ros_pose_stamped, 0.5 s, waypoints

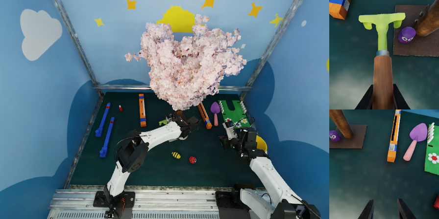R 294 -272 123, 72 25 -65, 33 -94 0, 33. L 332 15 99, 51 22 -83, 39 -92 0, 22. Camera -126 62 870, 64 0 -77, 1 -100 1
right_pose: {position: {x: 0.2936, y: -0.2718, z: 0.1234}, orientation: {x: -0.895, y: -0.152, z: -0.414, w: 0.068}}
right_gripper: {position: 0.0329}
left_pose: {position: {x: 0.3315, y: 0.0148, z: 0.0987}, orientation: {x: -0.938, y: -0.192, z: -0.283, w: 0.058}}
left_gripper: {position: 0.0219}

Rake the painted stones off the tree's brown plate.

right_pose: {position: {x: 0.2937, y: -0.2718, z: 0.1234}, orientation: {x: -0.895, y: -0.152, z: -0.415, w: 0.068}}
right_gripper: {position: 0.0334}
left_pose: {position: {x: 0.3481, y: 0.0004, z: 0.0767}, orientation: {x: -0.927, y: -0.219, z: -0.295, w: 0.074}}
left_gripper: {position: 0.0000}
